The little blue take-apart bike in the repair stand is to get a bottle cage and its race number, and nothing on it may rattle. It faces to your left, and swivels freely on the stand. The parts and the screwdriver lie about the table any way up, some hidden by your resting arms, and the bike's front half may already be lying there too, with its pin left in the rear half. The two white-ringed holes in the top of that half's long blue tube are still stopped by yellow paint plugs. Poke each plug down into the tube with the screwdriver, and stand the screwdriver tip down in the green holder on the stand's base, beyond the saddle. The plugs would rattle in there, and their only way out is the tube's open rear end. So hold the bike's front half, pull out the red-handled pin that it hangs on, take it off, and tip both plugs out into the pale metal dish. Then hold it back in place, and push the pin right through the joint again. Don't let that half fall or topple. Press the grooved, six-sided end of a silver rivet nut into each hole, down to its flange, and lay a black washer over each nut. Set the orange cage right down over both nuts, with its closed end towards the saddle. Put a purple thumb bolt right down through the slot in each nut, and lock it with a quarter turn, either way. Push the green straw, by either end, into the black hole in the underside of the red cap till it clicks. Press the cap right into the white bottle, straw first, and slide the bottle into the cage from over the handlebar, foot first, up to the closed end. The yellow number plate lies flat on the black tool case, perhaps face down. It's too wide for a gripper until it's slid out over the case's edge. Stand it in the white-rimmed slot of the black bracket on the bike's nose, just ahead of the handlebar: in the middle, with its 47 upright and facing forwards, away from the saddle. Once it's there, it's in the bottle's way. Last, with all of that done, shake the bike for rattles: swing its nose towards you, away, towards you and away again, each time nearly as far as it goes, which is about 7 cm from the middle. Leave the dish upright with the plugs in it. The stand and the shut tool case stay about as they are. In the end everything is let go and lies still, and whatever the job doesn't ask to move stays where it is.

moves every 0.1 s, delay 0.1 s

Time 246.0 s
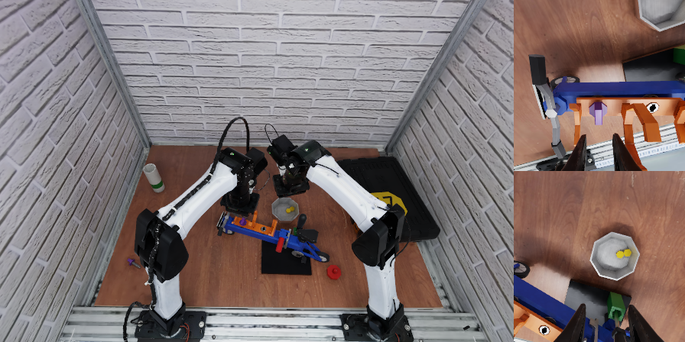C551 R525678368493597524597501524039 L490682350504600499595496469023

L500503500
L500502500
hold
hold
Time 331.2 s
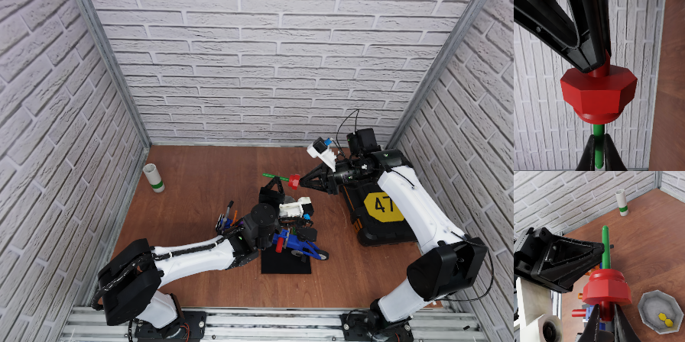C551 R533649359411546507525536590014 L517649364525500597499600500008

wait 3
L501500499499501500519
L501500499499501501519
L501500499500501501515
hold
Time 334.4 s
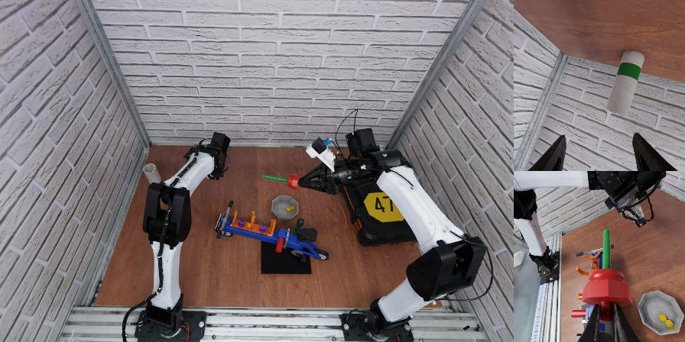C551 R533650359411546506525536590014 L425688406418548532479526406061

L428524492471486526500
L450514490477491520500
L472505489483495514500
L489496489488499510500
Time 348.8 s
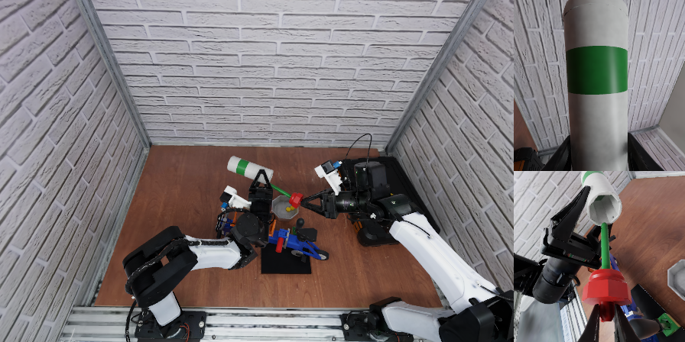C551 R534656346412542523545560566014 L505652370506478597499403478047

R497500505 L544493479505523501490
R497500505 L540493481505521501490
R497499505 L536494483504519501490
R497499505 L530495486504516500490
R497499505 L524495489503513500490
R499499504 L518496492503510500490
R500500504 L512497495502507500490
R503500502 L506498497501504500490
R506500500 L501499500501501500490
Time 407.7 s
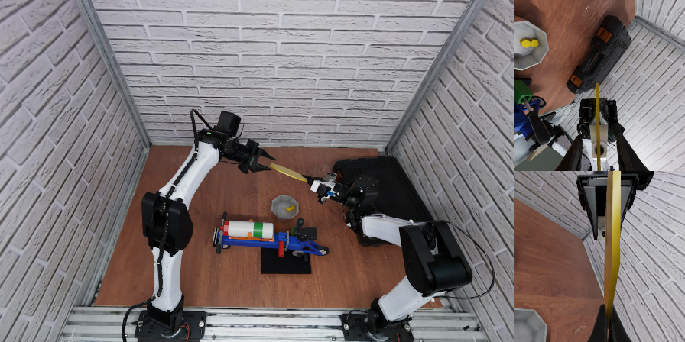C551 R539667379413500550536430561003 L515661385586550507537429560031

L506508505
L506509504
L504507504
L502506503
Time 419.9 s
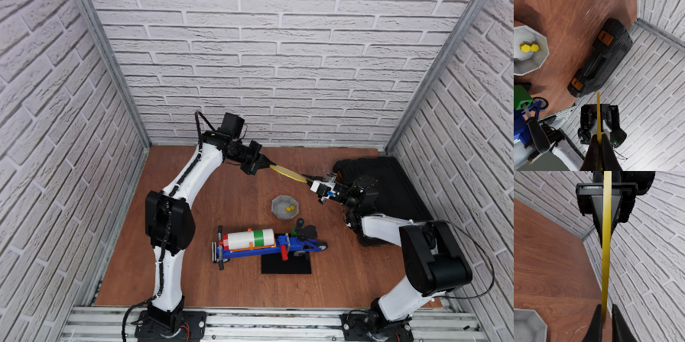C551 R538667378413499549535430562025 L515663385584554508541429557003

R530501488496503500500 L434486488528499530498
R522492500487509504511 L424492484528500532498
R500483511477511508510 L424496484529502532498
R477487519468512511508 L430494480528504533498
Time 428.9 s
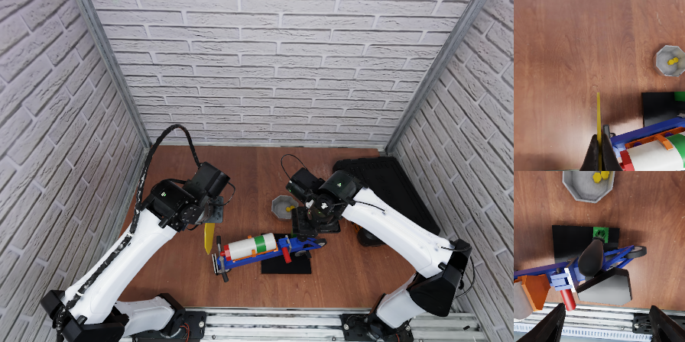C551 R540674333498599516600501506078 L467658342502586550600500498003

R498509502501483500500
R497508502501485501500
R497506501501488502500
R497501501502491503500
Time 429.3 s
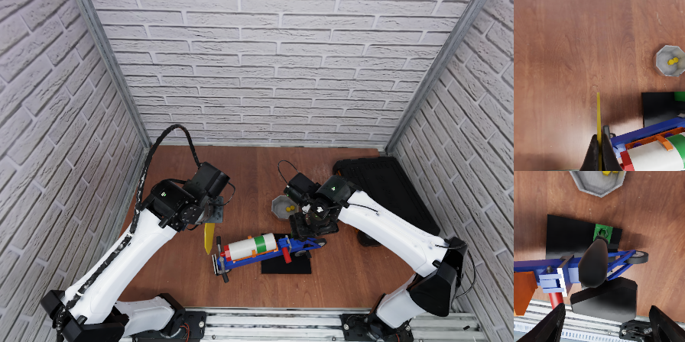C551 R540678333499599515598498519078 L467658342502586550600500498003

R498499501502495504500
R498500501501497504500
R499502500501498504500
R499502500501499503500
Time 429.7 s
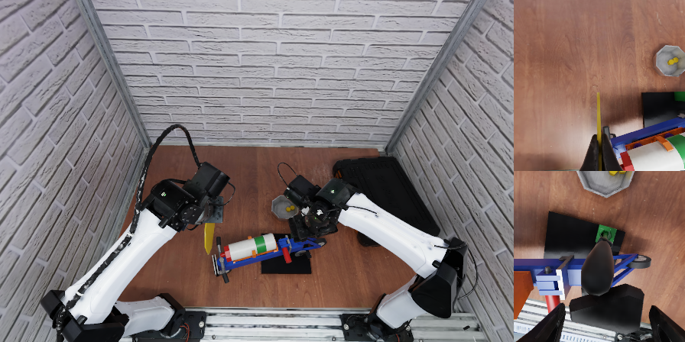C551 R540681333498599516597498524078 L467658342502586550600500498003

R499499500501499503500
R498495501501499504500
R499494501501499504500
R500495500500499503500
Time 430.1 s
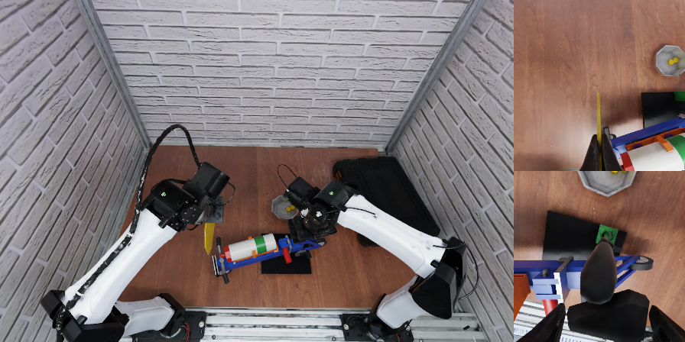C551 R540682334498599516597498525078 L467658342502586550600500498003

R500495500
R500496500
R500497500
R500498500
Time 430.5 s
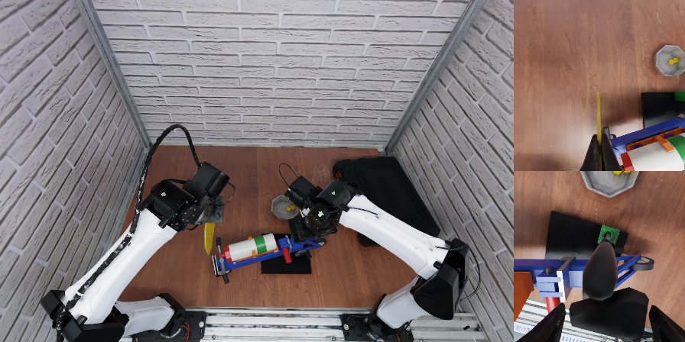C551 R539681333496599516597500526078 L467658342502586550600500498003

hold
hold
R500499501501500500460
R500499501501501500460
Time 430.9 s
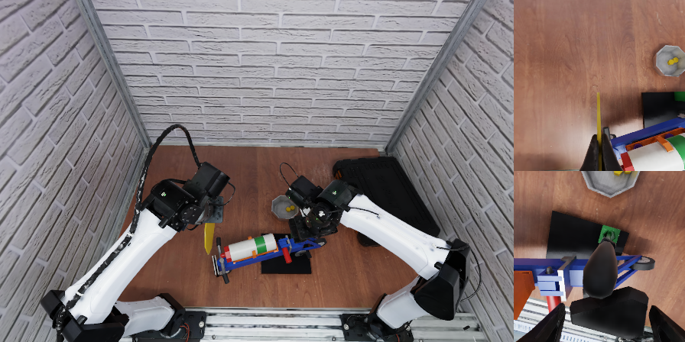C551 R540681333495599516597501526062 L467658342502586550600500498003

R500499501501501500460
R500499500501500500460
R500499500501500500460
hold
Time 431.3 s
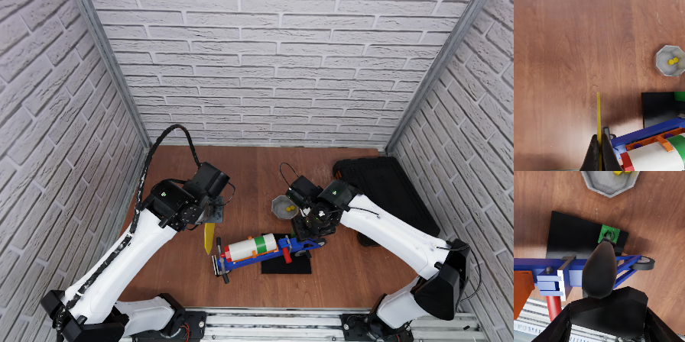C551 R540681333495599516597501526062 L467658342502586550600500498003

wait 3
R500500500500503500490
R500501499499505500490
R500500499499511500490
R500500498499516500490
R500500498499520500490
R500500498499523500490
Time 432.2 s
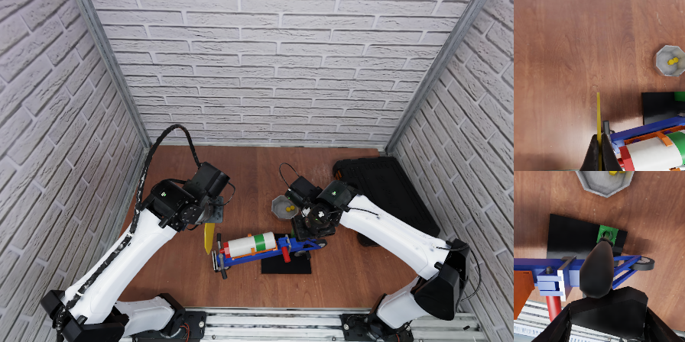C551 R539681333497599517599501517062 L467658342502586550600500498003

R499500499499521500490
R499500499498518501490
R499500500498513500490
R499500500498509500490
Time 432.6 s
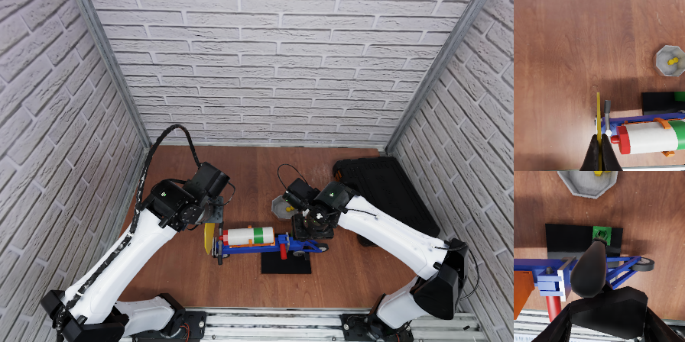C551 R539681333499598518600501504062 L467658342502586550600500498003

R498500499498506500490
R498500499498504500490
R498500499498504500490
R498500499498503500490
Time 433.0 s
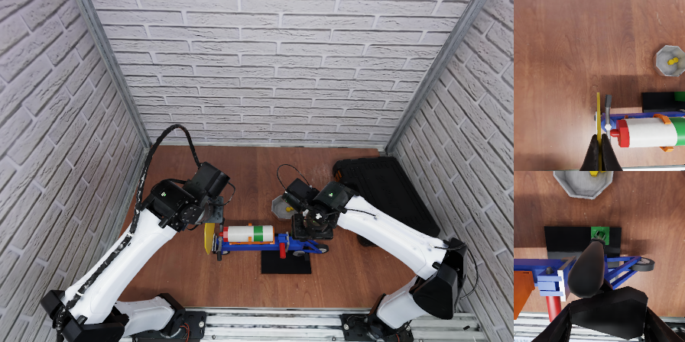C551 R539681333499598518600501499062 L467658342502586550600500498003

hold
hold
hold
hold
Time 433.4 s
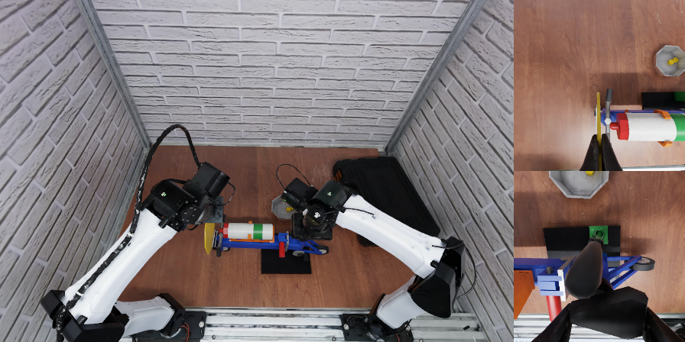C551 R539681333500599517600501495062 L467658342502586550600500498003

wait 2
L499503502499500500498
L499507504498500499498
L499512506497501498498
L499515508497502498498
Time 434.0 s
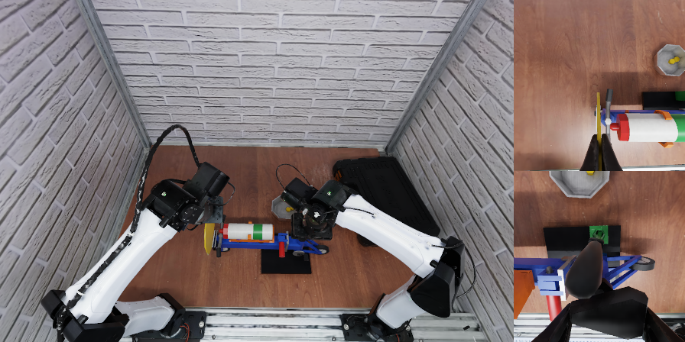C551 R539681333500599517600500496062 L466660342501588548600499498003

L501512508498502497498
L504510508499503497498
L505507508500503497498
L504507507500503498498
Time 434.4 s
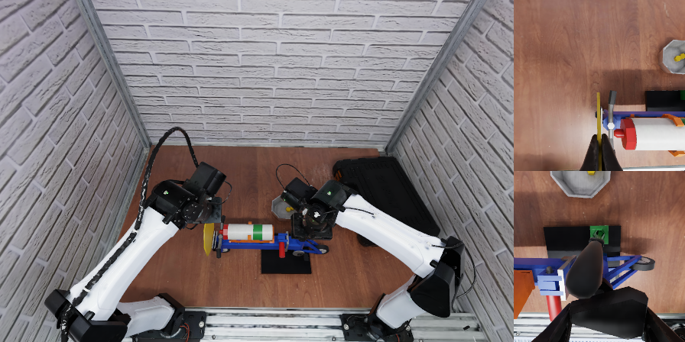C551 R539681333500599517600500497062 L466664344503589546600498498003

L503506506
L503507505
L502507504
L502505504
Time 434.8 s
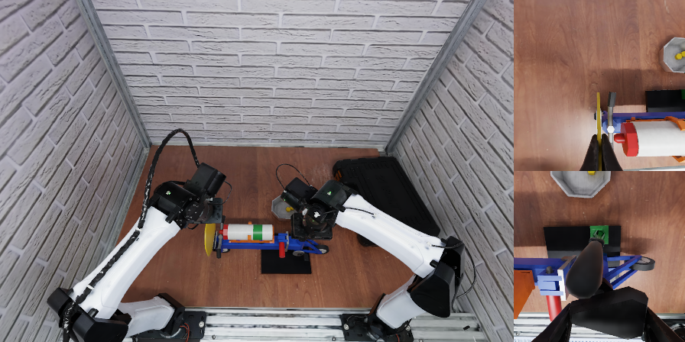C551 R539681333500599517600500497062 L466667345504590544600498497003

L502501504
L502498504
L501497503
L501498502
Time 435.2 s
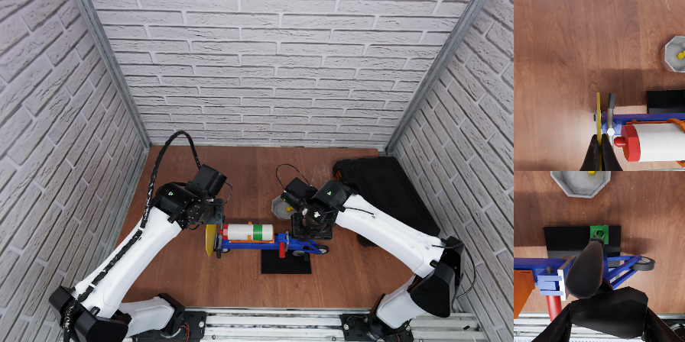C551 R539681333500599517600500497062 L467668345504589545600498496003

L501498502
L500498502
L500497501
L500498500
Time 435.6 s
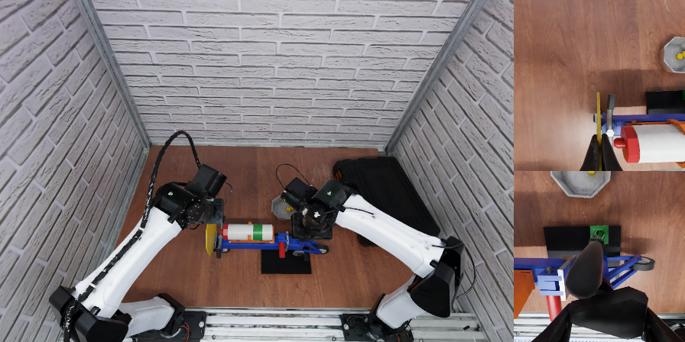C551 R539681333500599517600500497062 L467668345504589545600497496003

L501498500
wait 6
L500500498500499499498
L500500496502499499498
L500500495503498500498
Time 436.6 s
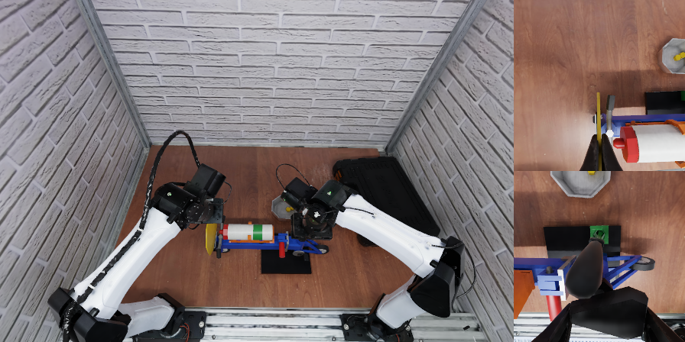C551 R539681333500599517600500497062 L467668345505589546600496496003

L500501494503498500498
L500500498503497500498
L498501501502497501498
L498502502501497501498
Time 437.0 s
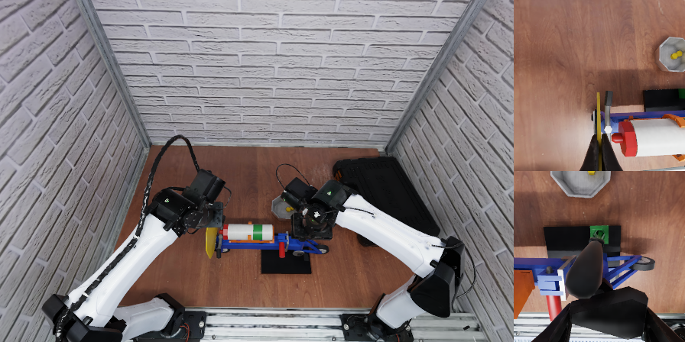C551 R539681333500599517600500497062 L467668343506588548600495495003

L498504502
L498506502
L498506502
L498505502
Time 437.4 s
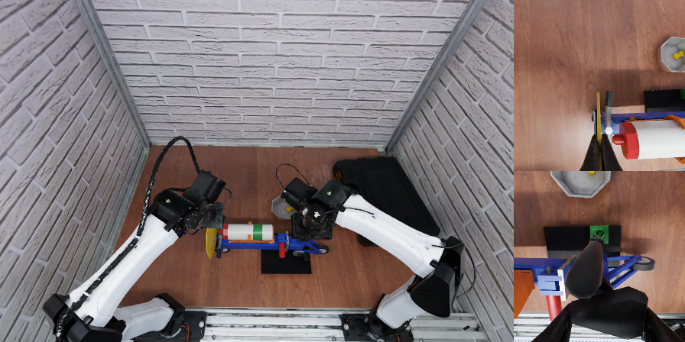C551 R539681333500599517600500497062 L467669343506588547600496496003

L498505502
L498503502
L498503502
L499503502
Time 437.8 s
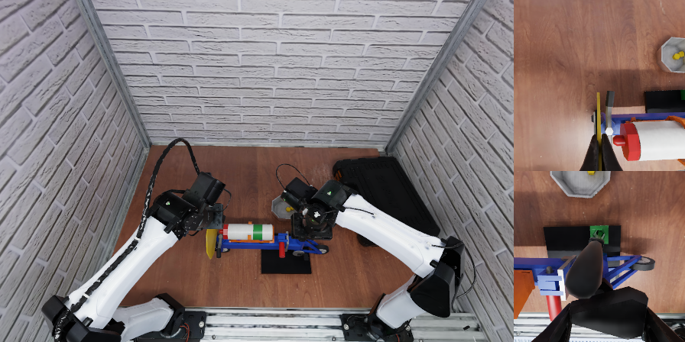C551 R539681333500599517600500497062 L467670343506587548600495496003

L499503502
L499503502
L498503502
L499503502
L499503501
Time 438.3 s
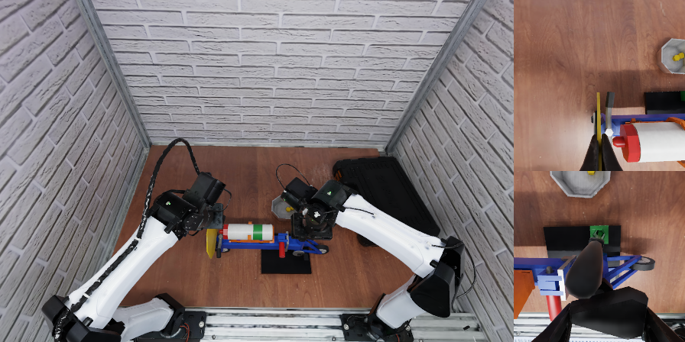C551 R539681333500599517600500497062 L467670344506587549600495497003

L499503501
L499503500
L499503500
L499503499
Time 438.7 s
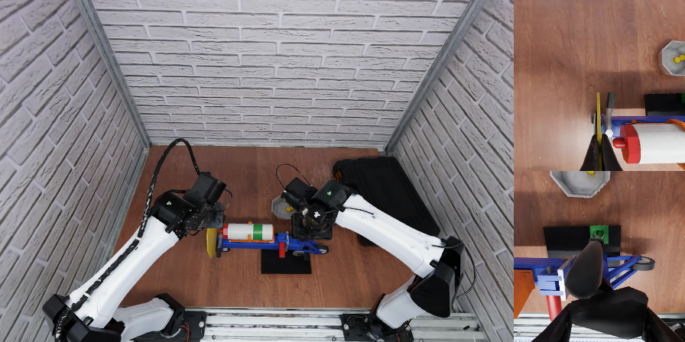C551 R539681333500599517600501497062 L467670344505587549600495498003

L499503499
L499503499
L499503498
L498503498
L498503498
L498501498
L498499498
L498497498
L498495498499501501498
L499495498
L498495498
L499495498
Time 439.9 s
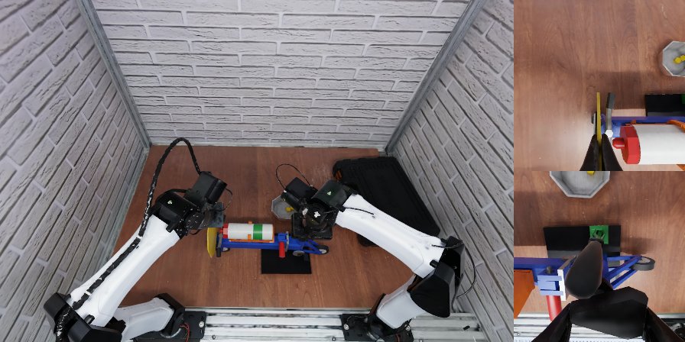C551 R539681333500599516600501496062 L467670344505587549600496498003

L499495498
L499495498
L498495498
L499495499
L499495500
L500495501
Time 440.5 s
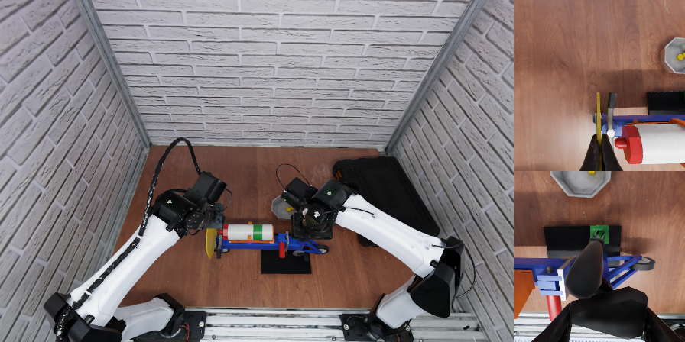C551 R539681333500599516600500498062 L466670343504588547600497497003

L501494502502500498498
L501494503502500498498
L501495503502500498498
L501496502
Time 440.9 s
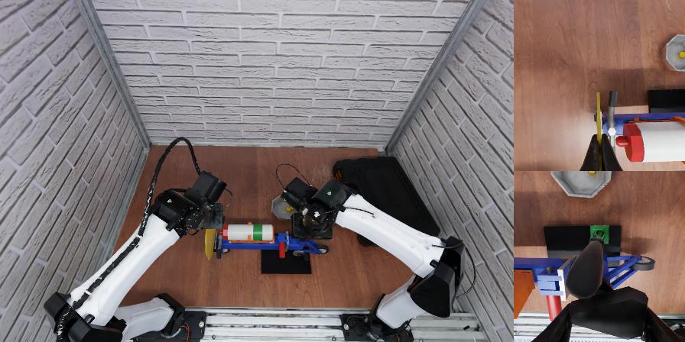C551 R539681333500599516600500498062 L466670343504588547600498497003

L502497502
L503497501
L503497501
L503493501
L502490501
L502487501
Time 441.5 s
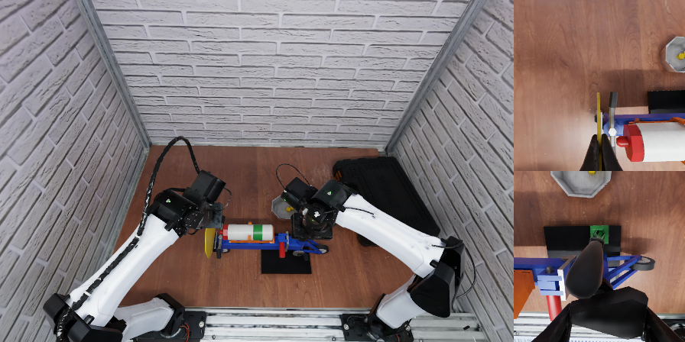C551 R539681333500599516600501498062 L466668344504587548600497497003

L501489499
L500498498
L500506498
L500512498497499501498
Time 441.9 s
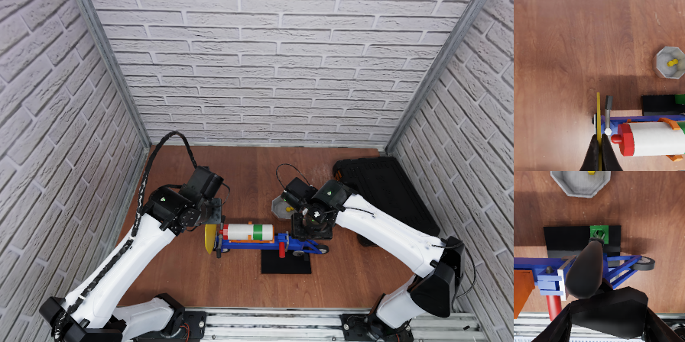C551 R539681333500599516600501497062 L466664345506586551600495496003

L500514498497499501498
L500516498497499501498
L500516498
L501512499
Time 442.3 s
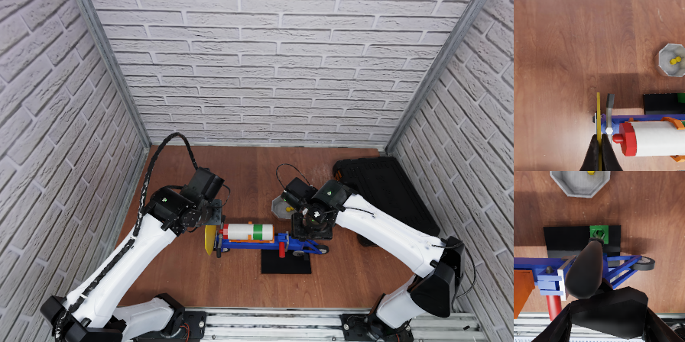C551 R539681333500599516600501497062 L466666344505587550600496497003

L501509499
L501506499
L501507499
L500507498
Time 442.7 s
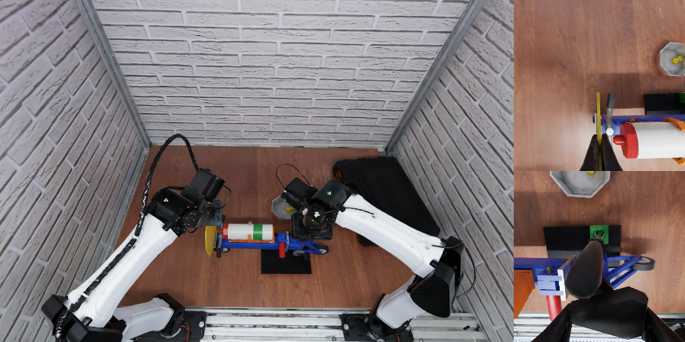C551 R539681333500599516600501497062 L466667344505587549600496497003

L500506498
L500503499
hold
hold
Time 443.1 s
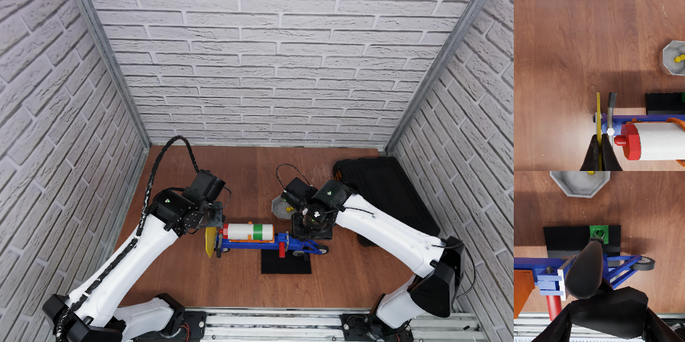C551 R539681333500599516600501497062 L466668344505587549600496498003

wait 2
L499502500
L499502500500502501498
L499503500
L499503500
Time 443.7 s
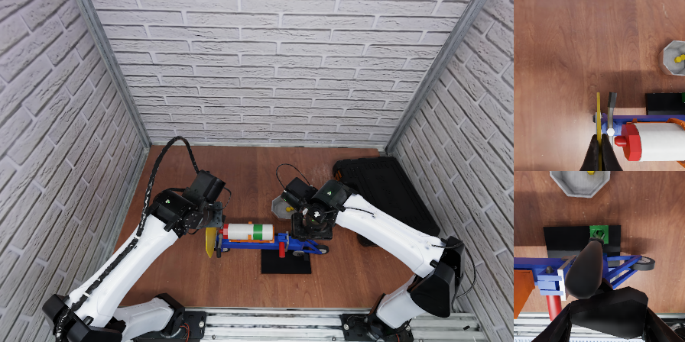C551 R539681333500599516600501497062 L466669344505587548600496498003

hold
hold
hold
hold
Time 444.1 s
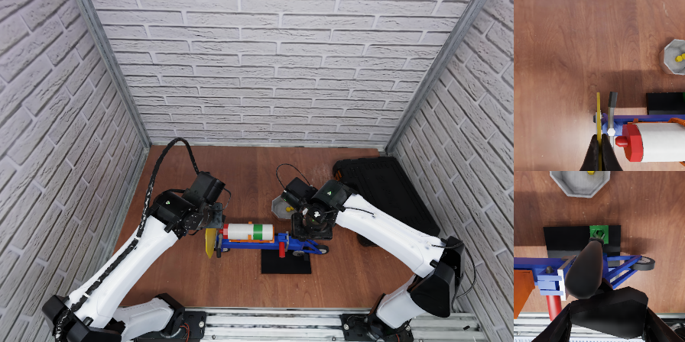C551 R539681333500599516600501497062 L466670344505587549600496497003

hold
hold
hold
L500501500
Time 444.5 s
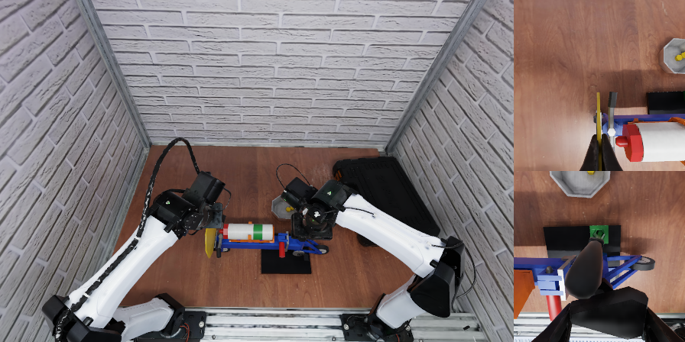C551 R539681333500599516600501497062 L466670344505587549600497496003

L501502500
L501503500
L501504500
L501504500
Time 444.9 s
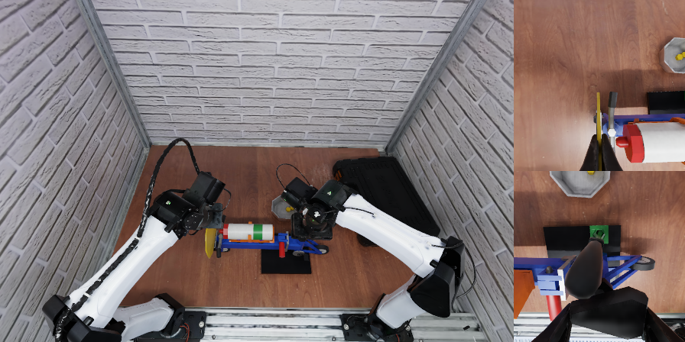C551 R539681333500599516600501497062 L466670344505587548600497496003

L501504500
L501504500
L501502500
hold
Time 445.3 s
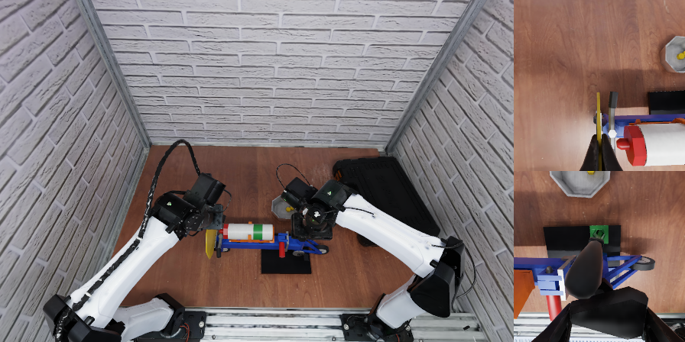C551 R539681333500599516600501497062 L466672344505587548600497496003

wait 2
L501501500
L501503501
L500505502
L500506503
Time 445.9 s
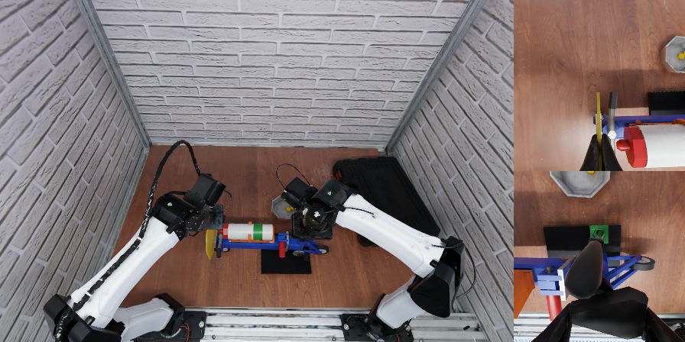C551 R539681333500599516600501497062 L466673344505587548600497496003

L500506503
L500507503
L500508502
L500508502
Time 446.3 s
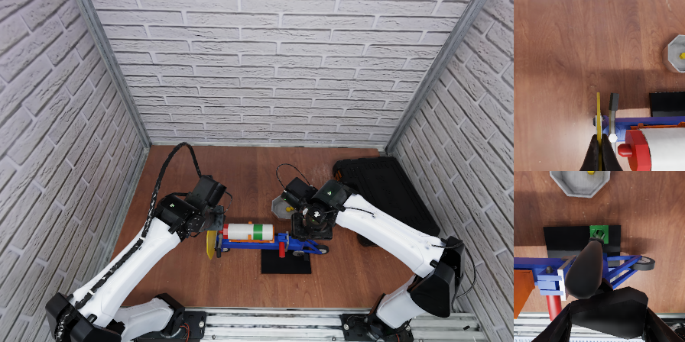C551 R539681333500599516600501497062 L467675344505588548600497496003

L500504501
L500503501
L500503501
L500503501
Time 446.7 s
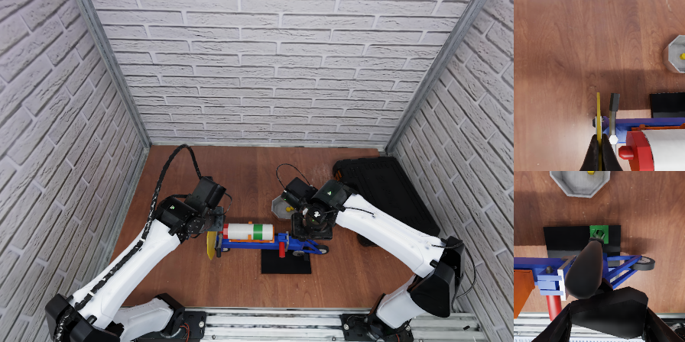C551 R539681333500599516600501497062 L467675345505587549600496496003

L500503501
L500503501
L500503501
L500503501
L500503501
L500503500
L500503500
L500503500
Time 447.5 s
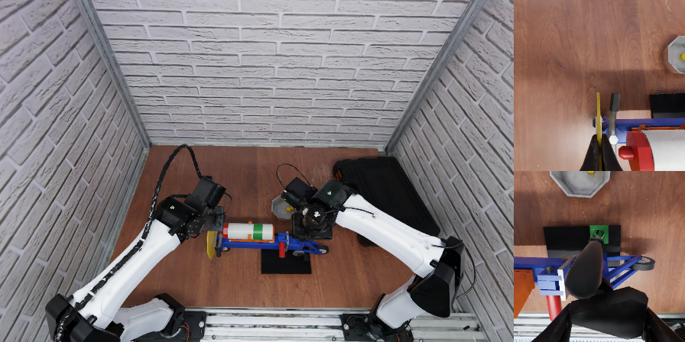C551 R539681333500599516600501497062 L467675345505587550600496495003

L500503499
L500501499
L500500499
L500500499499500500516
L500500499499500500516
L500500499499500500512
L500496499
L499495499
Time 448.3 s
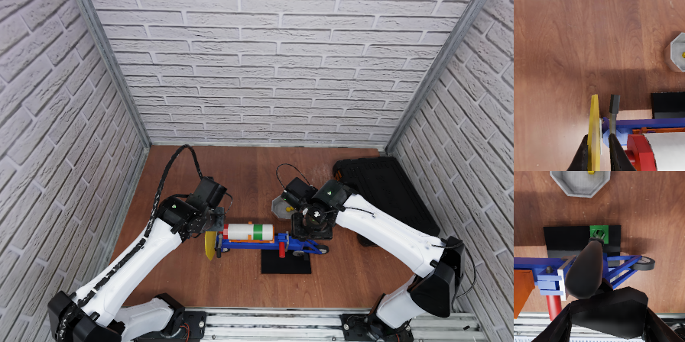C551 R539681333500599516600501497062 L467677345505588548600497495017

L499495499
L498482492
L497469484
L484464485
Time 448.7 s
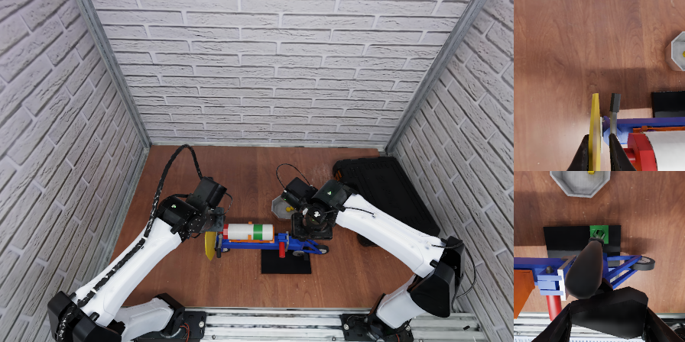C551 R539681333500599516600501497062 L466675344505588547600497496017

L471467487
L462478489
L474487491498503502500
L481490493498506502500
